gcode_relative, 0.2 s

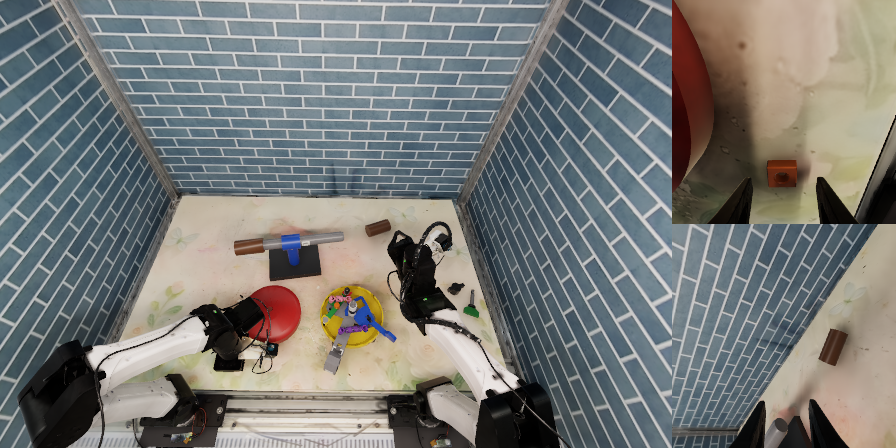R 376 -247 233, 96 0 -27, -23 -50 -83, 30. L 120 190 28, 0 1 -100, -100 -1 0, 44. Camera -108 -59 899, 63 -1 -78, 0 -100 2

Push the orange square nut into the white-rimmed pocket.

T2 G91 G1 X0.3 Y-0.3 Z-4.8 A0.0 B0.0 C0.0 S45.6
